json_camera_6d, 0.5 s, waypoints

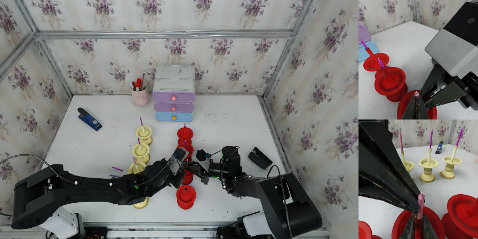R 33 190 824, -94 -4 35, 26 -74 62, 11. L 21 169 787, 65 -28 70, 71 55 -44, 4. Camera 861, 1 -63 -77
{"right": {"position": [0.033, 0.190, 0.824], "rotation": [-0.232, -0.673, -0.702, 0.260, -0.738, 0.622], "gripper": 0.011}, "left": {"position": [0.021, 0.169, 0.787], "rotation": [0.268, -0.786, -0.557, 0.706, 0.554, -0.441], "gripper": 0.004}}

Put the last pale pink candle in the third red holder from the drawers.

{"right": {"position": [0.033, 0.190, 0.824], "rotation": [-0.231, -0.672, -0.703, 0.259, -0.739, 0.622], "gripper": 0.005}, "left": {"position": [0.021, 0.169, 0.787], "rotation": [0.268, -0.786, -0.557, 0.706, 0.554, -0.441], "gripper": 0.023}}
